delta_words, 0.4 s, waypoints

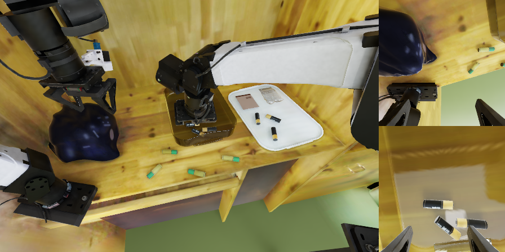R -12 382 358, -8 93 36, 100 5 9, 71. L -241 238 280, 0 100 -1, 98 0 -17, 85. Camera 439, -6 75 66, 100 7 0

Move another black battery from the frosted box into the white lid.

R left 4 up 4 away 5 tipaway 2 cw 1 open 1 L right 0 tipaway 0 close 1
